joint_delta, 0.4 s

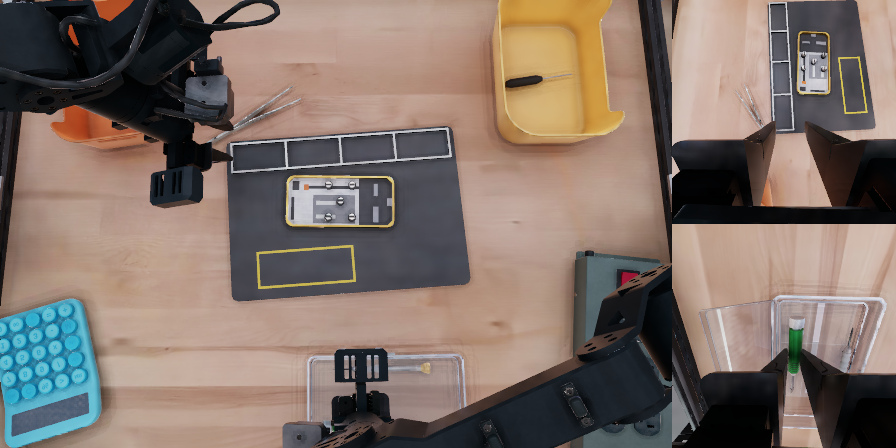R joints 27 143 126 -72 0 26, -217 -27 28, 1 2 -100, 100 2 1, 14. L joints 23 88 55 -32 10 20, 107 130 90, 0 -45 -89, -100 -2 1, 33. Camera -110 -5 699, 19 1 -98, 0 -100 -1

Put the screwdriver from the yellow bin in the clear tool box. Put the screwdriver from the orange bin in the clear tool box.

R499492507485501500515 L565553661219440577501
